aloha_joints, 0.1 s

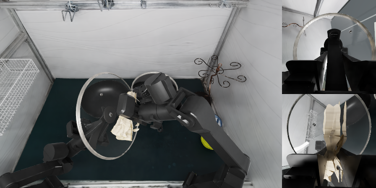R joints 52 78 111 -70 -14 59, 166 -21 427, 29 76 -58, 15 -63 -76, 18. L joints -42 61 15 82 22 -108, 171 65 359, 31 -77 55, -16 53 83, 26. Camera -136 -66 890, 65 -2 -76, -2 -100 0
[-0.725, 1.056, 0.265, 1.429, 0.385, -1.890, 0.31, 0.915, 1.355, 1.943, -1.220, -0.237, 1.025, 0.21]

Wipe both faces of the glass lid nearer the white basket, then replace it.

[-0.722, 1.052, 0.261, 1.452, 0.390, -1.898, 0.00, 0.922, 1.364, 1.939, -1.207, -0.233, 1.027, 0.00]
